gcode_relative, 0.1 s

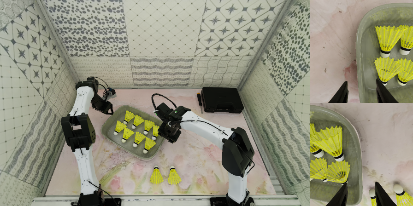R 296 -10 102, 9 16 -98, -51 -84 -19, 41. L 467 318 102, 10 -30 -95, -51 -83 21, 42. Camera -104 49 878, 64 0 -77, -1 -100 0

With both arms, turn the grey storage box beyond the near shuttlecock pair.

T1 G91 G1 X-1.8 Y1.7 Z-0.9 A0.1 B-0.1 C0.0 S41.8
T2 G91 G1 X0.7 Y0.6 Z-0.9 A0.0 B0.0 C0.0 S42.6
